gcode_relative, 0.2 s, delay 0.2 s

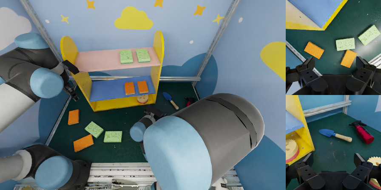R 344 -176 142, 71 -47 -53, -55 -83 0, 85. L 330 311 328, 2 0 -100, -64 -77 -1, 85. Camera -49 -58 800, 63 -1 -78, 0 -100 2

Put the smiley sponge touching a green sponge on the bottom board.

T1 G91 G1 X-25.8 Y-36.1 Z-23.0 A0.7 B0.9 C-11.9 S85.0
